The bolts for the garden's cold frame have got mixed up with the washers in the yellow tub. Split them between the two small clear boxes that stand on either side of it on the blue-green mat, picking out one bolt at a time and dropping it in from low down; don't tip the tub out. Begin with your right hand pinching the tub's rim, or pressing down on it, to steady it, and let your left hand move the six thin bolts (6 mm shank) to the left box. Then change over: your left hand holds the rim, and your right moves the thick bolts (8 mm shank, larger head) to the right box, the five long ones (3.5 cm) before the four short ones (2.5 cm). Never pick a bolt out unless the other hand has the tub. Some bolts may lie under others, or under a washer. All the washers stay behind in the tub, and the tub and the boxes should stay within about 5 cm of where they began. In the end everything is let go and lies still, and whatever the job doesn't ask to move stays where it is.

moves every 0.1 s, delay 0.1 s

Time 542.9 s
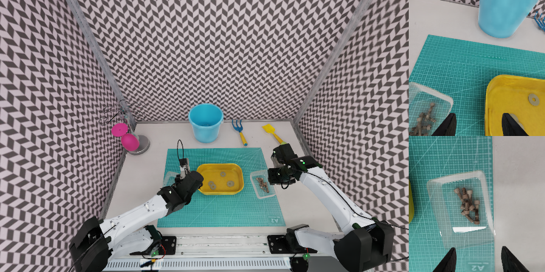C551 R578690336502597524600498502049 L480687342506559581598482506049

L500509495496502501500
L500510495496502501500
L500510495496502501500
L500509495496502501500
L500510495496502501500
L500510495496502501500
L500510495496502501500
L500510495496502501500
L500510495496502501500
L499509495496502501500
L499507496497502501500
L500504498
L500502499
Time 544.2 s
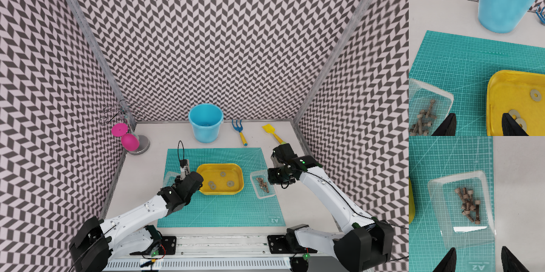C551 R578690336501597524600498502049 L480689341507561579598483505049

hold
hold
hold
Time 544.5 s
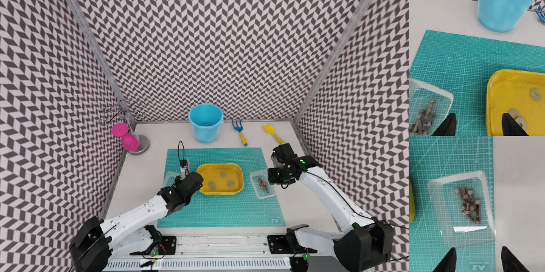C551 R578690336501597524600498502049 L480689341507561579598483504049

done
